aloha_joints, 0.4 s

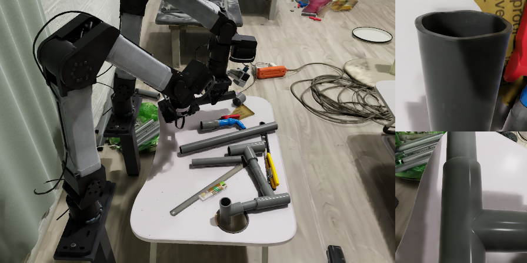R joints 47 97 52 -16 -34 -62, 183 138 76, -14 68 -72, 90 39 20, 33. L joints 6 103 70 -65 2 -18, 287 224 65, -12 -5 -99, 40 -92 -1, 26. Camera 275 -654 653, -3 77 -64, 100 4 0
[0.106, 1.797, 1.230, -1.133, 0.037, -0.312, 0.28, 0.824, 1.687, 0.908, -0.279, -0.599, -1.082, 0.35]

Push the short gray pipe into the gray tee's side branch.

[0.098, 1.756, 1.183, -1.130, 0.038, -0.312, 0.00, 0.826, 1.679, 0.900, -0.261, -0.593, -1.080, 0.00]
